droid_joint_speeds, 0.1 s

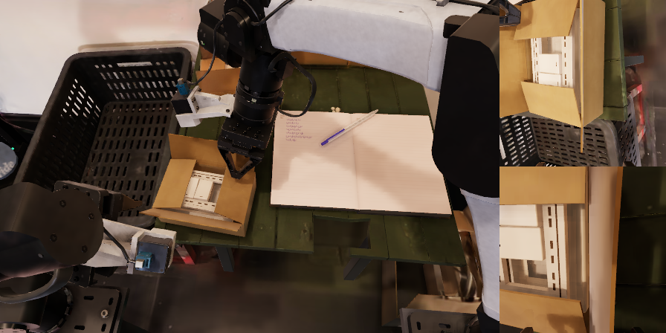R joints 49 125 107 -73 -19 -32, 233 42 82, -26 20 -95, 95 -14 -29, 59. L joints -83 38 38 -66 -28 24, 96 171 134, 50 -31 -81, -82 11 -56, 47. Camera -65 -11 550, 52 7 -85, 8 -100 -4

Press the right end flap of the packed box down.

[0.01, 0.01, -0.25, 0.32, 0.00, 0.01, 0.36, -0.05, -0.02, -0.06, 0.12, 0.00, -0.09, 0.50]
